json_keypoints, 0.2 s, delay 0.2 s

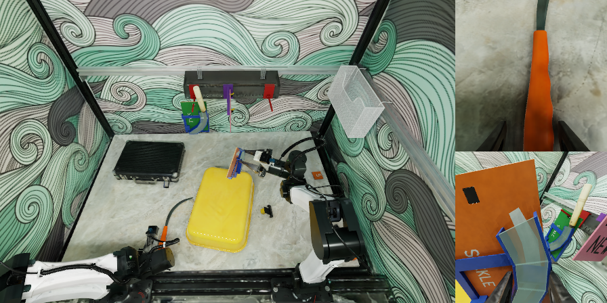R 383 -119 270, 35 93 6, 82 -34 47, 34. L 121 208 15, 52 1 -86, -2 -100 -2, 52. Camera -126 -55 908, 64 0 -77, -1 -100 0
{"right": {"points": [341.2, -231.5, 263.0, 361.1, -110.2, 257.4, 405.3, -128.4, 283.0]}, "left": {"points": [58.9, 206.7, 117.7, 120.4, 172.1, 14.2, 121.7, 243.7, 15.8]}}

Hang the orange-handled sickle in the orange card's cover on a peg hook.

{"right": {"points": [341.4, -231.5, 263.2, 375.1, -116.0, 265.7, 391.5, -122.7, 275.1]}, "left": {"points": [59.0, 201.2, 116.8, 120.0, 167.5, 13.4, 121.8, 235.4, 14.6]}}
